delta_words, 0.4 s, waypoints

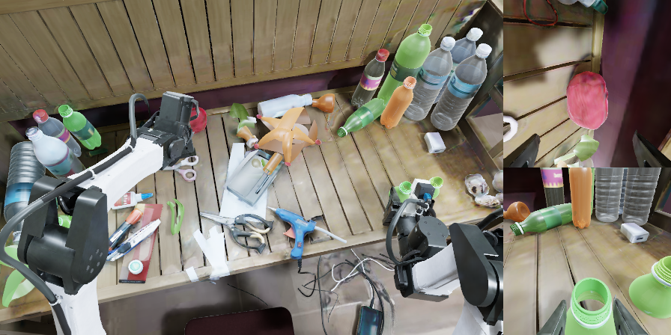R 381 767 363, 16 23 96, 99 -1 -17, 42. L -185 710 520, -10 70 71, -17 -71 68, 87. Camera 797, 0 87 49, 100 0 0

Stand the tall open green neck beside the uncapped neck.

R right 3 down 2 cw 1 close 6 L right 1 down 1 near 1 tipaway 0 open 1
